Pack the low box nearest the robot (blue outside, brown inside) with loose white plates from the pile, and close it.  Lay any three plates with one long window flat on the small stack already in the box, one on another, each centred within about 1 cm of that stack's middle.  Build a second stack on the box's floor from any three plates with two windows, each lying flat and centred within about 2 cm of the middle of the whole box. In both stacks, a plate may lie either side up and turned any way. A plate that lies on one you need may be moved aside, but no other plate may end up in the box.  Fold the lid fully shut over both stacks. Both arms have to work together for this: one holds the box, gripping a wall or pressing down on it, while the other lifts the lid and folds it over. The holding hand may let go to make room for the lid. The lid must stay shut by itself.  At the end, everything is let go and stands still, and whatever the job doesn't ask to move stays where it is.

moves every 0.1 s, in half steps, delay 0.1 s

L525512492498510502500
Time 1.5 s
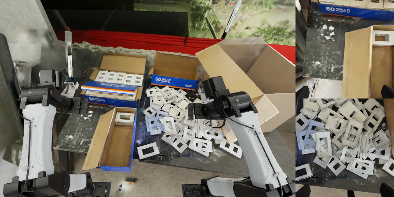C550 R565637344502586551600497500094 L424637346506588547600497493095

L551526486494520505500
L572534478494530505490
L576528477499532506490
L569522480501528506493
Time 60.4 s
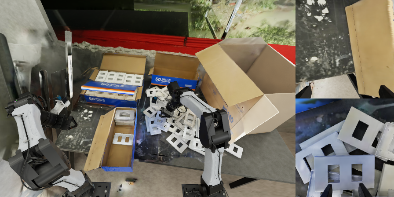C550 R529689380457589515531499595037 L406663340531590529594477474089

R510490499
R510490499
R510490499
R510490499
R508494499
R504498500
hold
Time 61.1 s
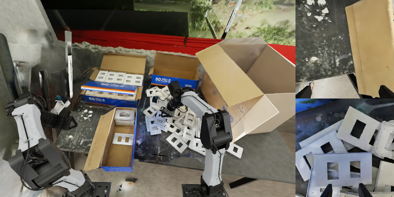C550 R530688380458589516531497595037 L406663340531590529594477474089

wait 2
R490530505491498507500
R481558510483494516500
R477568512479494518500
R476586502479494516500
R477588488483494512500
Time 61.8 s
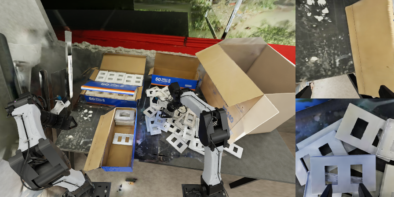C550 R530696381455589510532506595037 L406663340531590529594477474089

R479566486491494509500
R481556488493494507500
R481548494492494505500
R481546494492496505500
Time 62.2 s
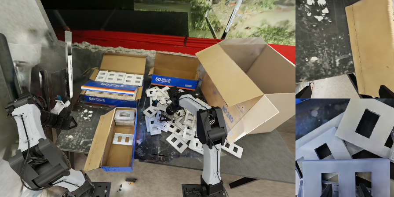C550 R529701380453588509531507595037 L406663340531590529594477474089

R485542491492496505472
R487538489490496505472
R487534489490496505485
R487532489492496503487
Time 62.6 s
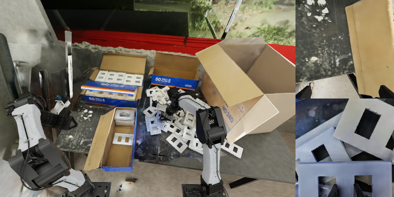C550 R529702380452587509531507595022 L406663340531590529594477474089

R487532489492496503487
R489532491492496503487
R483484491494496505490
R479434492496496504490
R460406479498494502490
R443388469502490500490
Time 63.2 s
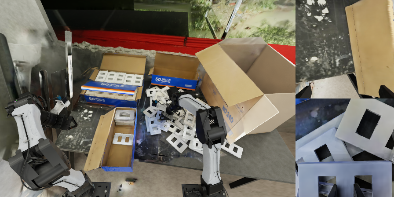C550 R528697381452587509531508595022 L406663340531590529594477474089

R421390447502486498490
R412400435502484496490
R416430435500486496490
R425452440498490496490
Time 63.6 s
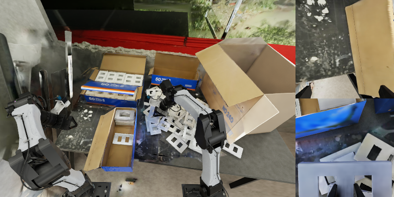C550 R513681373451587508522503598022 L406663340531590529594477474089

R433466448498492496490
R430480454500494496490
R424488458502492498490
R418496459504492500490
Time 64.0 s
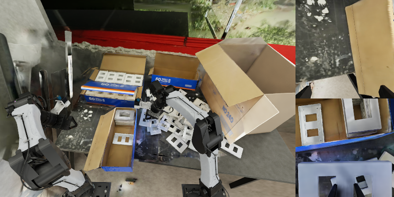C550 R502678365453588504516504599022 L406663340531590529594477474089

R440496475
R438498479504496502490
R432498476504496502490
R419498469506494501490
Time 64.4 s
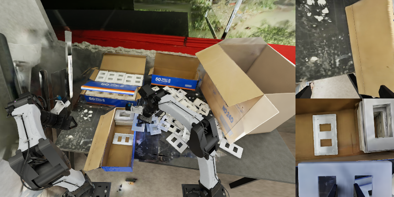C550 R493677359453588504513502599022 L406663340531590529594477474089

R408504462504492500490
R411512464502492498490
R421520473500494498490
R440526477500496496490
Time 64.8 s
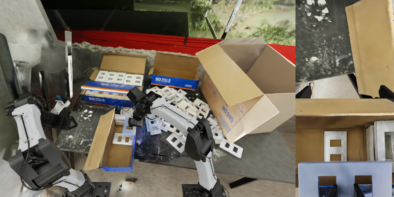C550 R480675352452587504507499600022 L406663340531590529594477474089

R461526485
R463520489
R463518491500498496490
R461518491
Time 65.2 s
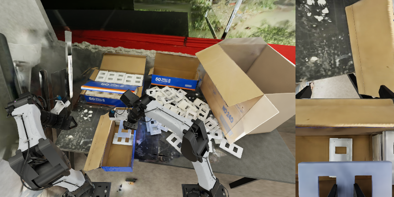C550 R476675350452588504506499600022 L406663340531590529594477474089

R465522489
R471526486498498496490
R475526488
R475524490498498496490
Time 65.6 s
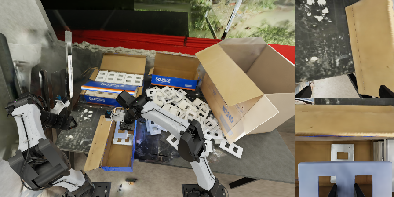C550 R472675348452588504505498600022 L406663340531590529594477474089

R471524490
R473524494
R480524496
R486524495
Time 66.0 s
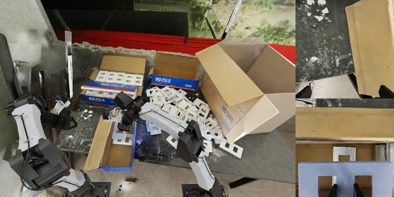C550 R470676347452588504505498600022 L406663340531590529594477474089

R488522497
R488522497
R486522497
R486522497
R486522497
R486522497
R486522497
R490520497
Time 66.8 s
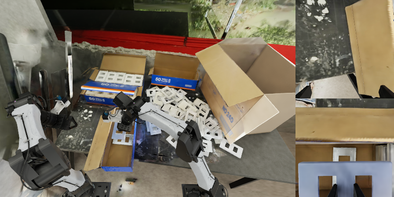C550 R469677347453588504505498600022 L406663340531590529594477474089

R496512498
R498504500
hold
hold
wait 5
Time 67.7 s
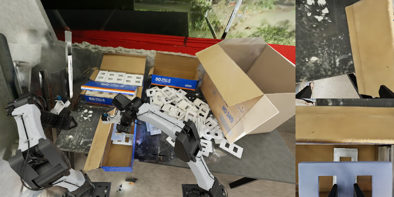C550 R468678347454588503504499600022 L406663340531590529594477474089

hold
hold
hold
hold
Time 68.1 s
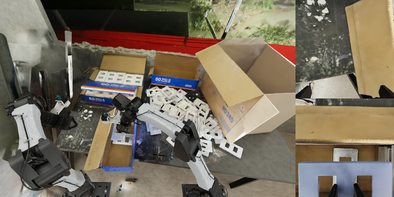C550 R468678347454589503504499600022 L406663340531590529594477474089

hold
R498528502498500498490
R496558504498504496490
R496562504495504494490
R500580502498502496490
R498582502
R500590502
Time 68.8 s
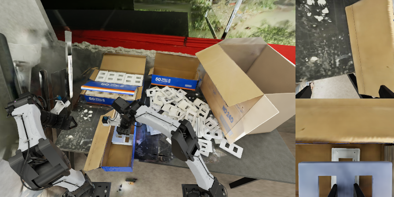C550 R469690346457590501505501600022 L406663340531590529594477474089

R494586505
R491558509505500506490
R491546509505500506490
R491536509505500506490
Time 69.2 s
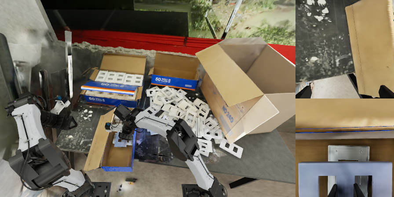C550 R469701346457590501505501600022 L406663340531590529594477474089

R496536504
R500538502
R500530500500500500517
R502522500500500500517
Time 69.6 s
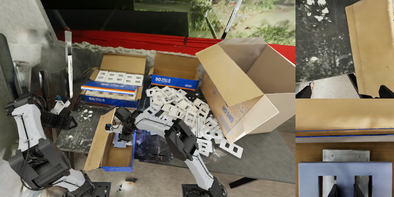C550 R468704347456590502505500600025 L406663340531590529594477474089

R502514500500500500513
R504510498
R506512497
R506512497
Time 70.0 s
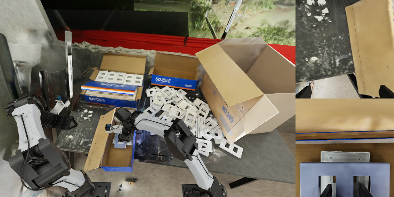C550 R468705347455589503505500600037 L406663340531590529594477474089

R506462497500500502500
R504414498502500504500
R504366498502502504500
R504326498505506508500
R509358493505504506500
